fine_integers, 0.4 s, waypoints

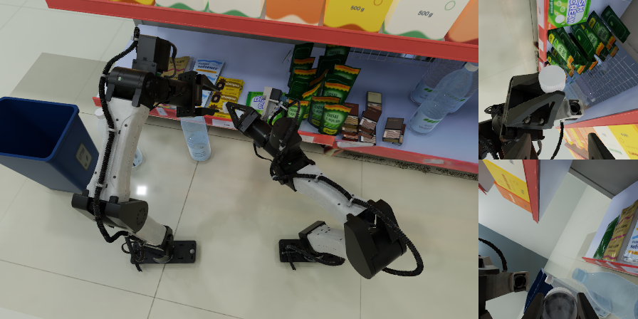R 317 7 338, 71 70 10, 40 -28 -87, 28. L 292 49 396, 32 -72 -61, 85 -6 52, 48. Camera -192 -19 961, 49 1 -87, -1 -100 -2
31654,664,33824,-15396,2227,-10370,2845,29195,4863,39566,18043,13320,-2386,4770

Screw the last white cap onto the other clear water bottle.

30097,336,37587,-14302,1591,-10639,0,29195,4864,39567,18041,13315,-2380,4809
